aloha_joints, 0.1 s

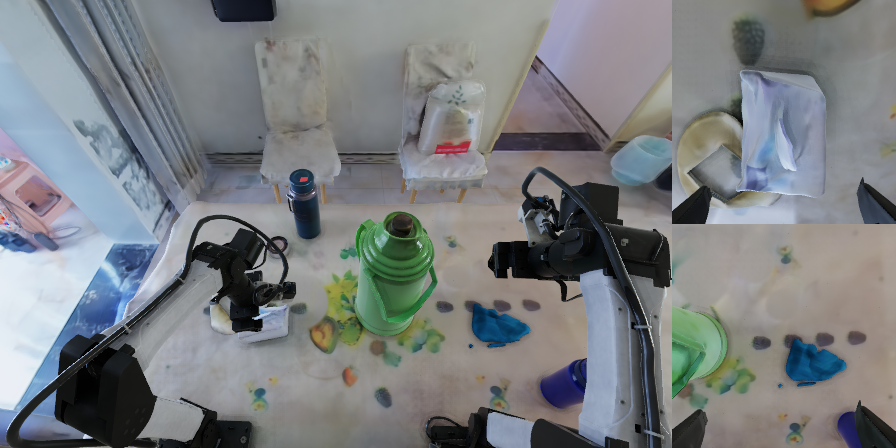R joints -14 77 99 -84 -5 -11, 275 -350 310, 48 -1 -88, -2 -100 1, 92. L joints -17 86 68 -68 5 63, 255 207 123, 5 -9 -99, -99 -17 -3, 91. Camera -63 -13 843, 63 3 -77, 2 -100 -2
[-0.303, 1.508, 1.183, -1.183, 0.080, 1.101, 1.00, -0.236, 1.344, 1.720, -1.463, -0.091, -0.195, 1.00]

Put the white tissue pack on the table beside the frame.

[-0.298, 1.511, 1.111, -1.110, 0.080, 1.095, 1.00, -0.236, 1.344, 1.720, -1.463, -0.091, -0.195, 1.00]
